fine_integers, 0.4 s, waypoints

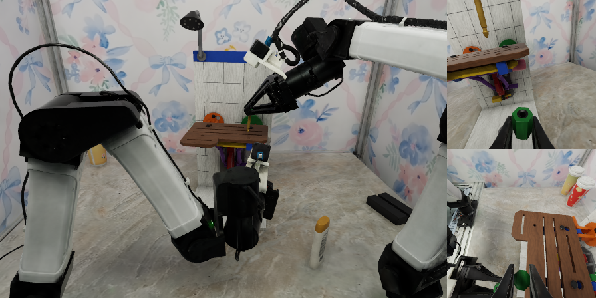R 269 -57 325, 10 85 -52, 100 -8 5, 16. L 218 -65 182, 97 -23 0, -23 -96 -16, 19. Camera -317 18 484, 92 -2 -40, -2 -100 1
26880,-5655,32522,-16707,-15824,-9872,1627,21830,-6497,18166,21383,-4287,21835,1939

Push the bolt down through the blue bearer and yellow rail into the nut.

28831,-5926,31717,-17492,-15653,-9337,100,21830,-6495,18178,21379,-4272,21829,664
